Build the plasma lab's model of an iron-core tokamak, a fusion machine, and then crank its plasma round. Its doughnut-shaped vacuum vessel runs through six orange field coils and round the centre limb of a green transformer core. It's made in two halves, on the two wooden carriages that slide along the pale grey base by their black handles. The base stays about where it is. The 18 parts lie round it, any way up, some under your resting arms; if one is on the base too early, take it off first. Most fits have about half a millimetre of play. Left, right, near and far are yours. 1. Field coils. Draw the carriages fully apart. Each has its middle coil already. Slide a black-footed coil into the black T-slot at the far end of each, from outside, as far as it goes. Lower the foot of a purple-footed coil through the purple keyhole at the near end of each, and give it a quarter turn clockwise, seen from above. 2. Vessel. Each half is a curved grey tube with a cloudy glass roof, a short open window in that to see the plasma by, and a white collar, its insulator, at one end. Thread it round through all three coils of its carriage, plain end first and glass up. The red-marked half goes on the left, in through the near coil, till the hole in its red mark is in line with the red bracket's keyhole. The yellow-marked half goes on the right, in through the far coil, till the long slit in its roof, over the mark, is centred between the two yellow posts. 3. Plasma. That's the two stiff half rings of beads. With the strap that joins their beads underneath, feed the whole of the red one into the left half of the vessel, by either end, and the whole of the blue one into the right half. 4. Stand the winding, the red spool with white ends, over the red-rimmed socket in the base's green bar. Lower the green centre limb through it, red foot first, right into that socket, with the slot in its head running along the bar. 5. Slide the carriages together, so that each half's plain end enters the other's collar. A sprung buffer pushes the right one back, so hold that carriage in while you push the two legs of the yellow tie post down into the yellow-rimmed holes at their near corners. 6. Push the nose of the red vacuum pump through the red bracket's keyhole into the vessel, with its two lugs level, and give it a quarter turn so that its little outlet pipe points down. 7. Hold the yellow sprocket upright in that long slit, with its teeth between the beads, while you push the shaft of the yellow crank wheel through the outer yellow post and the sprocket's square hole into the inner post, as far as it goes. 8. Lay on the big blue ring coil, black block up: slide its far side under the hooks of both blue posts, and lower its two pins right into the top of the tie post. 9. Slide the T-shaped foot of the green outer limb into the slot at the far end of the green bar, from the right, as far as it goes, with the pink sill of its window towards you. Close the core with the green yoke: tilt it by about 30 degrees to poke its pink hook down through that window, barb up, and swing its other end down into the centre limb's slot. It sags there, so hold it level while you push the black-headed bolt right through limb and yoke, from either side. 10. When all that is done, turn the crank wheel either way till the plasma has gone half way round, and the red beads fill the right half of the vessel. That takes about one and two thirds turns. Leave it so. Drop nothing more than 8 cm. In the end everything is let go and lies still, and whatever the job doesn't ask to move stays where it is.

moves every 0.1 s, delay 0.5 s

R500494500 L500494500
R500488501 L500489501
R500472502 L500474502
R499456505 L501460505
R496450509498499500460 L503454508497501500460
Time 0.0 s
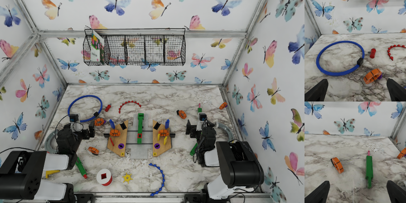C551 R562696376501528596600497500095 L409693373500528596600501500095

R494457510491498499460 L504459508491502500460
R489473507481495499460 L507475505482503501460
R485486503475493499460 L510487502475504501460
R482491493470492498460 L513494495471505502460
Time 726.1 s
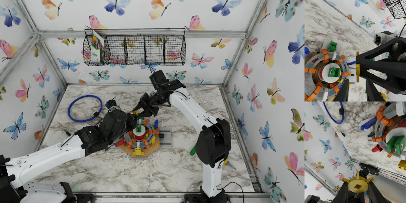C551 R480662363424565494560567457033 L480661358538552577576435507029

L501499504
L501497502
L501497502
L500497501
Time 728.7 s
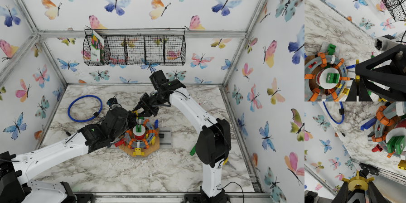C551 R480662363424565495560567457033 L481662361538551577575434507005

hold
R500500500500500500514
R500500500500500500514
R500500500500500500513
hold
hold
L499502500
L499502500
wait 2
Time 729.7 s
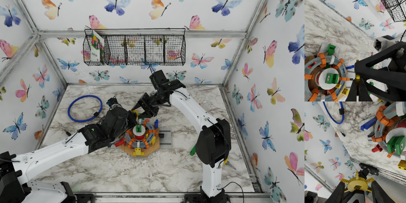C551 R480662363424565495560567457046 L481662361538551577575434506005

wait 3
R505496500
R510491501
R520483501
R527476501
R527478498
R522481493
R512490490497497500500
R505495489497497501500
R501497491497497501500
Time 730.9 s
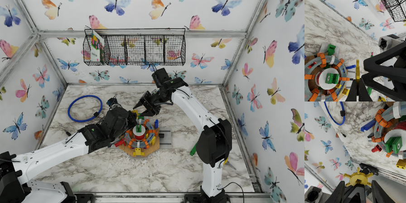C551 R485658365424565497560568457046 L481662361538551577575434506005

R500498493498498502500
R499497494498498502500
R499497495
R499498495
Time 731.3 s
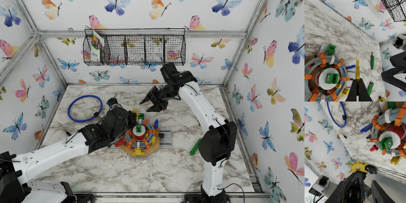C551 R491653365425566498561567458046 L481662361538551577575434506005

R499498497
hold
hold
hold
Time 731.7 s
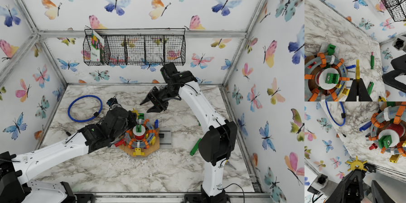C551 R491653365425566496561567458046 L481662361538551577575434506005

hold
hold
R505503502499503498532 L502502499499502502496
R510505504499505497532 L504504499499503505496
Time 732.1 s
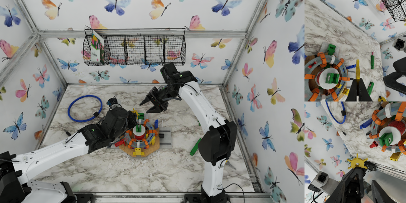C551 R490653364424565495560567457046 L481662361538551577575434506005

R523512508497511494517 L509509498498506510496
R534519511495516490500 L513513498498509514496
R528514510497514491500 L511507500499508511496
R530513511497515490500 L513507497499510512496
R532516511496516490500 L514507496499511513496
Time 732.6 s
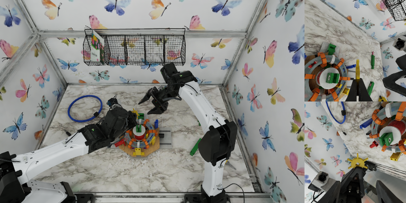C551 R491653364424565495560567457068 L481663361538552577576435506005

R531517509496515490500 L515506497499510512496
R536519509496517489500 L515510496498512513496
R539519508496519488500 L514512495498513515496
R534516506497517489500 L513509496499511513496
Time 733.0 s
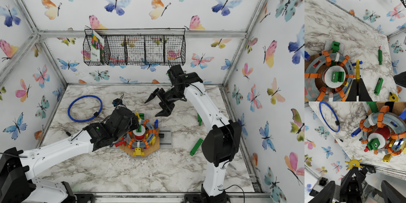C551 R500657367428570500558560446077 L482668361536559572584446502005

R537516506496518489500 L514510494498512514496
R539518505496519488500 L513511493498513515496
R535518504496517489500 L512509495498512513496
R538518502495518488500 L511512494498513513496
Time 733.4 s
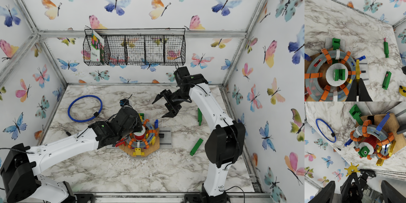C551 R508662368434575504556553436077 L485672360535565567590457495005

R540518501495519488500 L511514493497514514496
R537517499496517489500 L511511493498512512496
R540518497495518489500 L512512492497513513496
R541518496495519488500 L511513491497514514496
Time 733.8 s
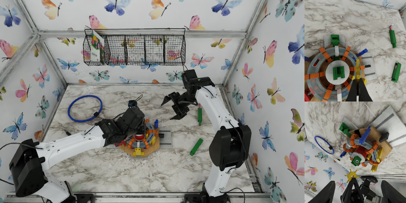C551 R520668369443582510548543424077 L489677358533572561594471483005

R536516496496517489500 L510511493498513512496
R539517493495519488500 L508512492497513512496
R540518491495519488500 L508513491497513512496
R537516492495518489500 L508509493497511510496
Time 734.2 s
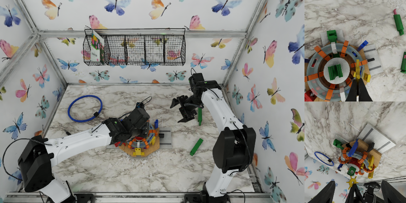C551 R529672368451586513540536416077 L491681356530578555595482474005

R539517490495519488500 L507509494498509508496
R540517488494519487500 L505509495498507506496
R537516487495518488500 L505507497499505504496
R539516485494519488500 L505508499499503502496
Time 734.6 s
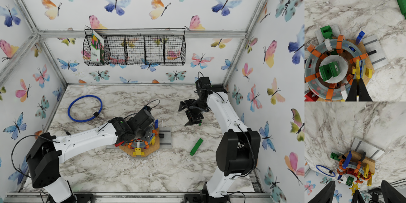C551 R540678366461591515528527408077 L493686353526583549592494461005

R540517482494520487500 L505510500
R536515483494518488500 L505509500
R537516480494518487500 L504510500
R539516478494519487500 L504511500
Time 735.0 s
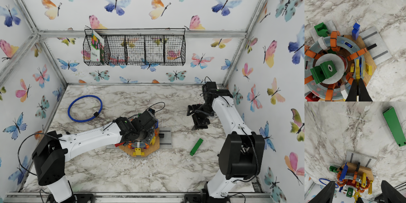C551 R550682363470594515514520403077 L494689352524586545589500454005

R535515479494518488500 L503511500
R536514476493519487500 L504508500
R537515474493519486500 L504506500
R533514475493517487500 L504504500
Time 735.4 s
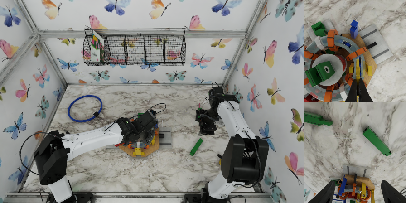C551 R560687358480597514500514401077 L494691352524587544588500452005

R535514472493519487500 L504504500
R535514470493519486500 L503505500
R531513471493518487500 L503504500
R531512468493518486500 L502502500
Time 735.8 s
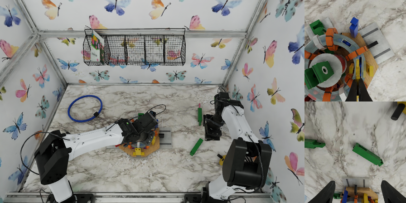C551 R569691352490599510486509401077 L494692352524587544588500452005

R530511469493518486500
R529511468493517487500
R526511472493515488500
R521512476494512489500
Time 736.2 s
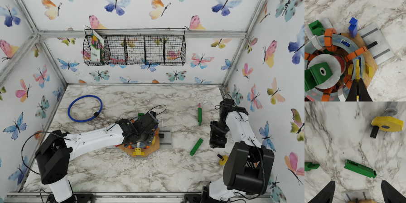C551 R577695344499600505470504405077 L495693352524587544588500452005

R518511479494510489500
R516509482495509490500
R514508487496507491500
R512509489497506493500
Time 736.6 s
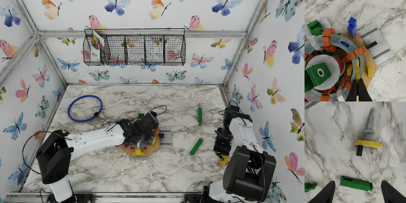C551 R583698337505600500458502409077 L495693352524587544588500452005

R511510490497505494500
R510510490497504494500
R509508491497503494500
R508508492496503494500
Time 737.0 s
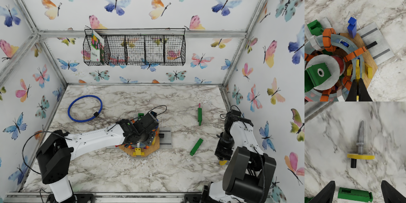C551 R586702333510599496452501412077 L495693352524587544588500452005

R509508492496503494500
R508507491496503495500
R507507490496503495500
R507505490495502495500
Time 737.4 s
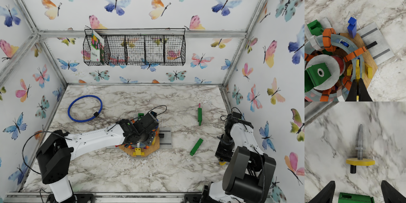C551 R587704332511599496450502414077 L495693352524587544588500452005

R506504491495502495500
R507504491495502495500
R506504491495502495500
R505504492496502496500
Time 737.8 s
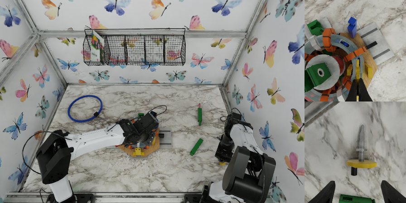C551 R588705332512599497449503414077 L495693352524587544588500452005

R503503494497502498500
R502502496
R501501498
hold
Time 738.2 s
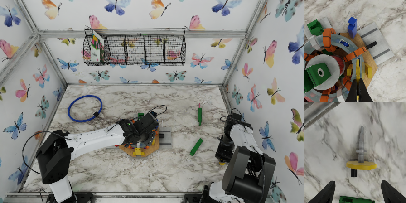C551 R588705331513599496449503414077 L495693352524587544588500452005

hold
hold
hold
hold
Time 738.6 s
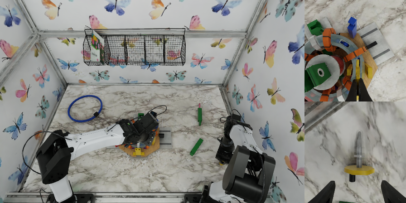C551 R589706330516598493448503415077 L495693352524587544588500452005

L501501499
L502502498
L502502498
L501503499
L500503500
L500503501
L500503501
L500504501
L500503501
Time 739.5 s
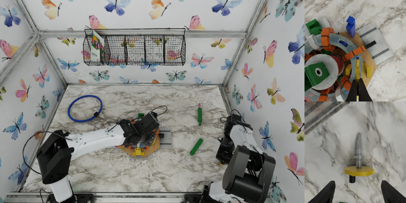C551 R590706330516598493447503415077 L496694351524587544588500452005

L500502501
L499502500
L499503500
L498503500
L498502500
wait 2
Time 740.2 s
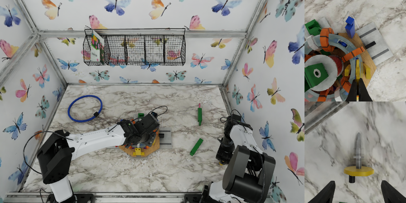C551 R590706329516598493447502415077 L496694351524586544588500452005

hold
hold
L499502500
L500504500
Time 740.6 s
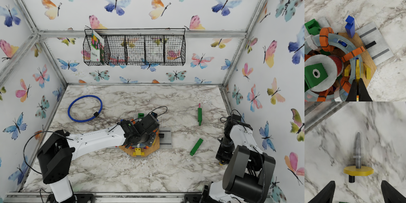C551 R589706329516599493447502415077 L496695351524587544588500452005

L500506500
L501506501
L501505501
L501504501
L501503501
L501503501
L501503501
L500504501
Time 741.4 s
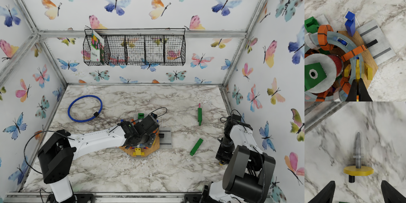C551 R589706329516599493447502415077 L496697351524587544588500452005

L500502501
hold
hold
hold
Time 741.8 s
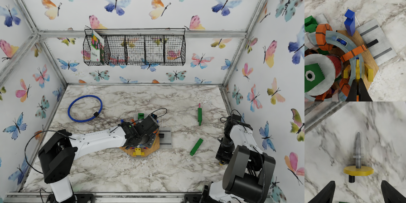C551 R589706329516599493447502415077 L496698351524587544588500452005

L500502500
L500502500
L500503500
L500503500
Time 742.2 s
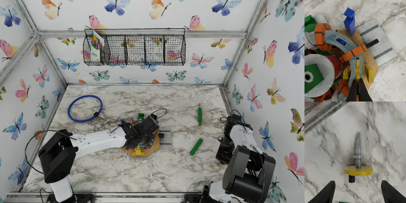C551 R589706329516599493447502415077 L496698351524587544588500452005

L500502500
hold
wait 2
R500504500
R501508499500501499500
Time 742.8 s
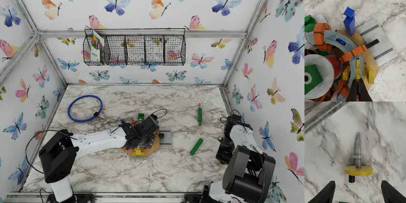C551 R589706329516599493447502415077 L496699351524587544588500452005

R502515499
R503518500500502498500
R505517502501502498500
R505510505502502497500
R506508506503501497500
R506507505503501497500
R506509504502501497500
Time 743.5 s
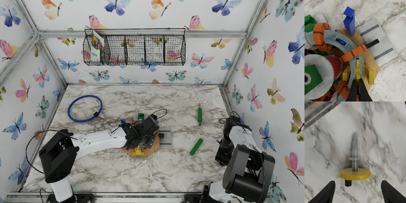C551 R589710327514598490447499415077 L496699351524587544588500452005

R506509503502501498500
R506507504502501497500
R506506504502500497500
R505506504502500497500
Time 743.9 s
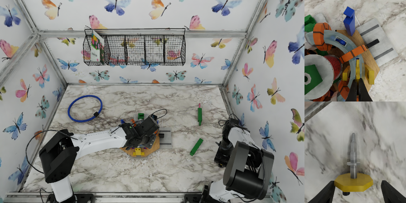C551 R589713327514598490447499415077 L496699351524587544588500452005

R505505503
R505503503
R505501503
R505500503
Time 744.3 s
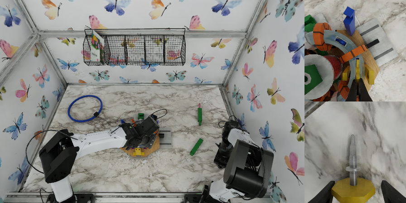C551 R589716327514598490446500416077 L496699351524587544588500452005

R504500503
R504500502
R504500502
R503500501
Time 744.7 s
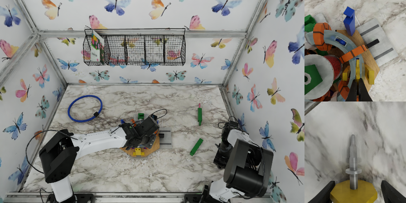C551 R590717327515598491446500416077 L496699351524587544588500452005

hold
hold
hold
hold
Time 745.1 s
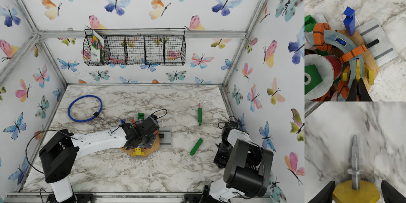C551 R590717328516598492445502416077 L496699351524587544588500452005

R499500500500500501460
R499500500500500501460
R499500500500500501460
R499500500500500501460
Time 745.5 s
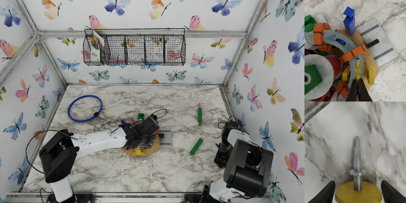C551 R591717328517598492446503416077 L496699351524587544588500452005

R499500500500500501460
R499500500500500501460
hold
hold
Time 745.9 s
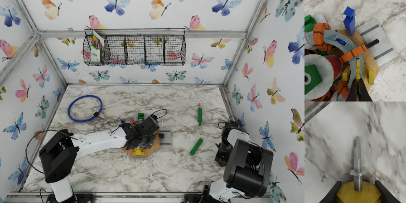C551 R591717328517598492446503416056 L496699351524587544588500452005

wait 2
R499498500
R499496500
R499491500
R499485500
R498477504500497502490
R497472509502494502490
R492470514503488505490
R487472516503483507490
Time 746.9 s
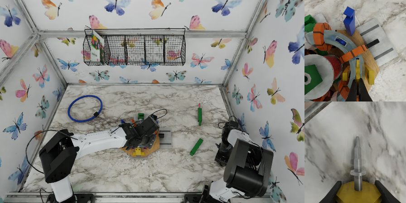C551 R591717328517598491445502416056 L496699351524587544588500452005

R482474518503479510490
R478476520503475511490
R475477520504474512490
R474478520504473512490
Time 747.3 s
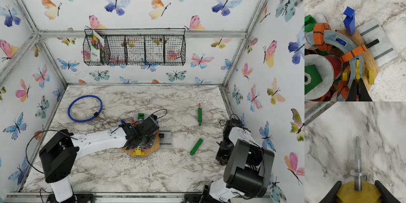C551 R590713329514599491447500415056 L496699351524587544588500452005

R474478519504473513490
R473478519504473513490
R473478518504472513490
R471477517505472513490
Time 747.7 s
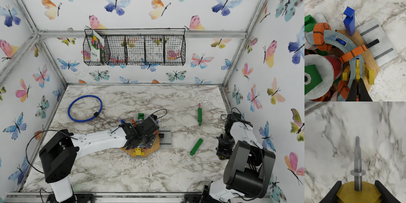C551 R587706334507600495463498407056 L496699351524587544588500452005

R471476515506472512490
R470475515506473512490
R470474514507473512490
R469474514507473513490
